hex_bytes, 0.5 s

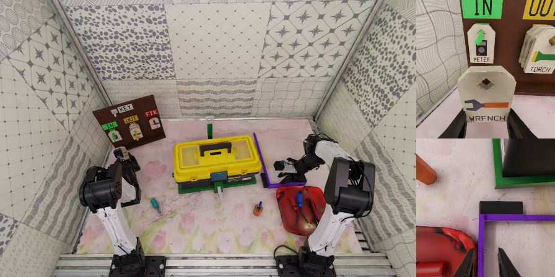R 307 830 428, -54 84 -6, -8 2 100, 28. L -415 817 544, -43 16 89, 90 -1 44, 45. Camera 895, -2 78 62, 100 2 0

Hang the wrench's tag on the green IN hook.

800800800800800800B3B81E7358C38017FE7FAFFF
